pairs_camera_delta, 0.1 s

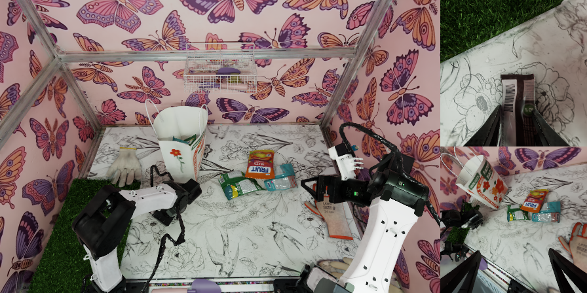R 270 101 667, -53 -7 85, 85 1 53, 94. L -225 260 927, -47 36 81, 46 -68 57, 40. Camera 898, 0 -63 -78

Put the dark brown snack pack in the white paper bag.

R: position x=+0 y=+0 z=+0 rotation rx=+0.1 ry=-0.1 rz=+0.0 | L: position x=+2 y=-28 z=-48 rotation rx=-3.1 ry=+2.4 rz=+9.6 grip=-5
